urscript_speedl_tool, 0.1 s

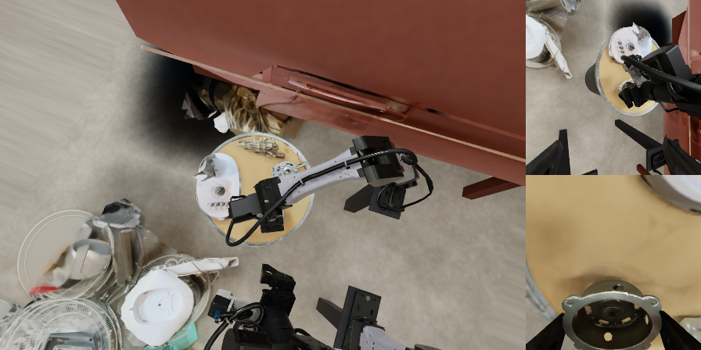R 21 952 133, 2 100 0, -13 0 99, 82. L -7 695 -61, -25 82 52, 31 -44 84, 91. Camera 991, 0 97 25, 100 0 0

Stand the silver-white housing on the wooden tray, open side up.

speedl(in_tool([0.000, 0.003, 0.010, 0.00, 0.00, 0.00]), a=5) # right
rq_move(72) # right
speedl(in_tool([0.000, 0.000, 0.000, 0.00, 0.00, 0.00]), a=5) # left
rq_move(1) # left
